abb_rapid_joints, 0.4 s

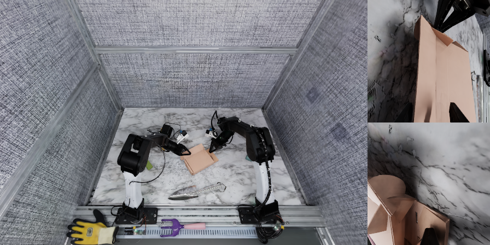R joints 15 132 98 -67 -37 -18, 352 -101 17, -30 54 -79, 38 -69 -62, 0. L joints -18 116 67 -23 57 13, 326 47 45, -11 -85 -51, -60 -36 72, 40. Camera -124 72 881, 64 0 -77, 0 -100 0
T_ROB_R: MoveAbsJ [15.2,131.7,97.8,-66.6,-37.3,-17.5], vmax, fine, tool0;
T_ROB_R: g_MoveTo 0.0;
T_ROB_L: MoveAbsJ [-18.0,116.4,66.6,-23.2,57.3,12.7], vmax, fine, tool0;
T_ROB_L: g_MoveTo 39.6;

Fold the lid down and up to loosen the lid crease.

T_ROB_R: MoveAbsJ [15.3,132.7,98.1,-67.0,-36.4,-17.3], vmax, fine, tool0;
T_ROB_L: MoveAbsJ [-18.5,114.6,66.4,-23.8,57.5,11.8], vmax, fine, tool0;
T_ROB_L: g_MoveTo 39.8;
